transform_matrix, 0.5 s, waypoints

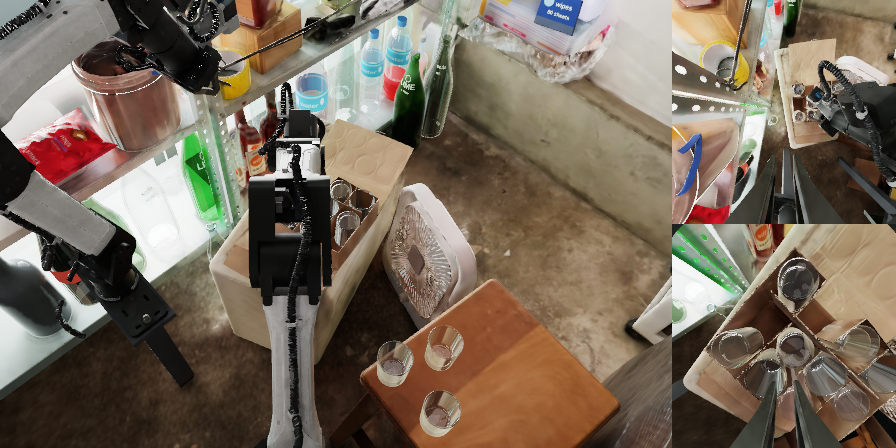R 354 173 98, 18 28 -94, 86 -52 0, 18. L 284 294 362, 40 7 -91, 18 -98 0, 18. Camera -32 -327 960, 39 40 -83, 72 -69 0
right matrix: 0.485 0.857 0.176 0.354 0.808 -0.516 0.284 0.173 0.334 0.005 -0.942 0.098; gripper: 0.018
left matrix: 0.900 0.176 0.399 0.284 0.163 -0.984 0.068 0.294 0.405 0.003 -0.914 0.362; gripper: 0.018

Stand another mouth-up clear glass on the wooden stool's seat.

right matrix: 0.495 0.856 0.146 0.351 0.811 -0.516 0.277 0.172 0.313 -0.019 -0.950 0.069
left matrix: 0.899 0.176 0.400 0.284 0.162 -0.984 0.069 0.294 0.406 0.003 -0.914 0.362
